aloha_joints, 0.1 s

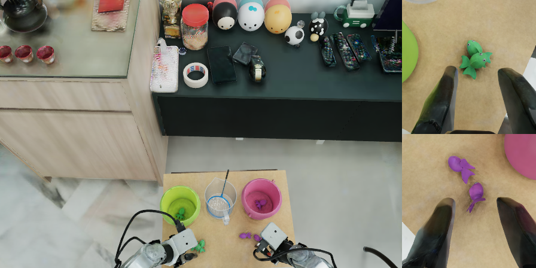R joints -27 -63 38 -11 50 29 8, 261 -138 222, 47 47 -75, 69 -72 -1, 35. L joints -39 54 -45 -8 -41 35 -22, 255 74 228, 25 -59 -77, -92 -39 0, 36. Camera 59 32 1295, 46 -1 -89, -5 -100 -2
[-0.680, 0.946, -0.791, -0.137, -0.708, 0.612, -0.390, 0.50, -0.468, -1.098, 0.662, -0.186, 0.866, 0.508, 0.143, 0.50]

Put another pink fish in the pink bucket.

[-0.717, 0.902, -0.829, -0.078, -0.663, 0.587, -0.430, 0.51, -0.490, -1.033, 0.666, -0.150, 0.871, 0.537, 0.087, 0.51]
